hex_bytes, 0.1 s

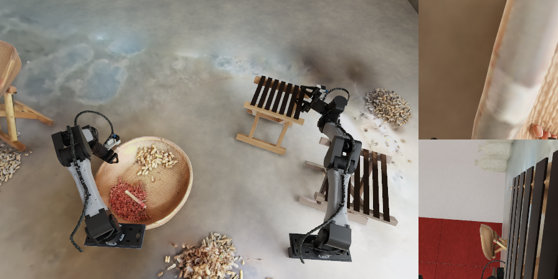R 449 828 752, -76 -5 65, 0 100 8, 91. L -526 1113 531, 16 99 4, 87 -12 -48, 74. Camera 1202, 1 86 51, 100 -1 0

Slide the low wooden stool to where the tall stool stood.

7FD7F87FD800800800090800800800800800800329
